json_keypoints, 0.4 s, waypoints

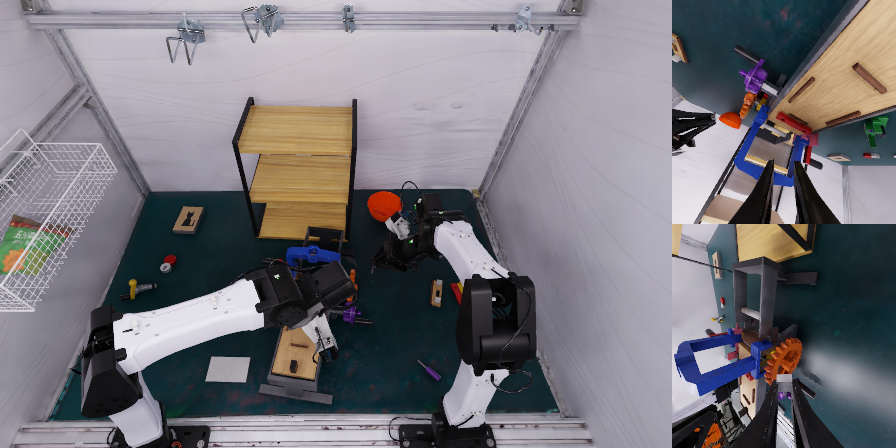R 365 -172 145, 15 67 -72, 2 -73 -68, 14. L 237 -20 193, 55 -8 -83, -30 91 -28, 21. Camera -139 -67 873, 66 0 -75, -1 -100 0
{"right": {"points": [347.3, -252.9, 232.3, 364.9, -159.5, 157.0, 365.7, -184.6, 133.8]}, "left": {"points": [171.1, -10.6, 292.8, 230.5, -1.2, 187.0, 242.8, -38.9, 198.6]}}

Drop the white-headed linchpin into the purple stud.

{"right": {"points": [303.0, -250.6, 232.9, 320.7, -145.4, 177.1, 333.4, -155.6, 165.5]}, "left": {"points": [169.3, -5.3, 297.2, 232.0, 6.6, 193.6, 243.8, -31.3, 204.5]}}
